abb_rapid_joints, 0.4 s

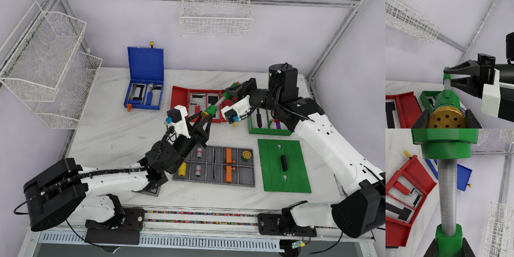R joints 22 81 72 -22 -27 -104, 362 -72 294, 53 71 -46, 29 36 89, 22. L joints -58 77 30 59 -25 -22, 266 8 296, 82 -54 19, -56 -69 46, 35. Camera -110 45 853, 51 0 -86, 3 -100 2
T_ROB_R: MoveAbsJ [22.0,80.8,72.4,-22.3,-27.5,-104.5], vmax, fine, tool0;
T_ROB_R: g_MoveTo 21.8;
T_ROB_L: MoveAbsJ [-57.7,76.9,29.9,59.4,-24.6,-21.9], vmax, fine, tool0;
T_ROB_L: g_MoveTo 35.4;

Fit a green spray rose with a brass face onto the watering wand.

T_ROB_R: MoveAbsJ [21.7,80.8,72.6,-22.2,-26.8,-104.6], vmax, fine, tool0;
T_ROB_R: g_MoveTo 0.0;
T_ROB_L: MoveAbsJ [-55.7,77.9,29.1,62.2,-21.2,-22.1], vmax, fine, tool0;
T_ROB_L: g_MoveTo 0.0;
